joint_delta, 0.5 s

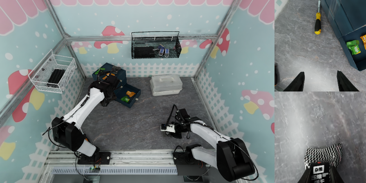R joints 13 65 26 -41 -26 -71, 153 -193 27, 4 46 -89, 100 -7 1, 30. L joints -24 88 85 -72 -23 -54, 318 237 208, 37 27 -89, 56 -83 -1, 58. Camera -136 30 859, 63 0 -78, 0 -100 0

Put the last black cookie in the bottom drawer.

R469458589342493458470 L500500500500500500501
